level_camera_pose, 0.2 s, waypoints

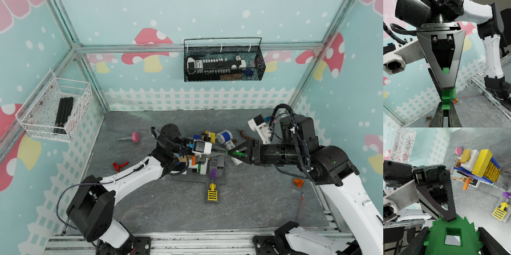R 145 520 321, -78 53 33, 62 72 30, 62. L 114 532 333, 96 -11 -25, -16 51 -85, 8. Camera 892, 0 77 63, 100 0 0
R536630330422553533562572530062 L529633333596489475484551415008

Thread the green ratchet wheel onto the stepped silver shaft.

R536630330422553533562572530021 L529633333596489475484551415000
